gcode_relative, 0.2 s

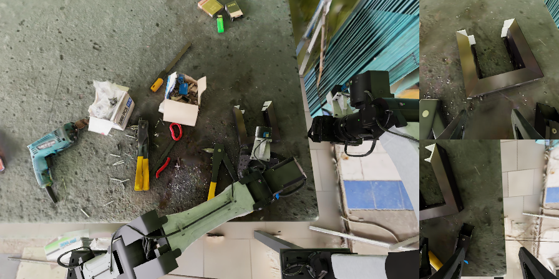R 355 -316 145, 17 5 -98, -9 -99 -7, 66. L 329 -135 76, 70 -7 -71, -13 -99 -3, 53. Camera 157 3 751, 29 0 -96, -1 -100 0

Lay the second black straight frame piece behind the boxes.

T1 G91 G1 X-16.3 Y-15.3 Z6.9 A-1.6 B-1.0 C-2.5 S66.0
T2 G91 G1 X-23.0 Y-11.3 Z-3.4 A-0.2 B-0.8 C-2.9 S53.5
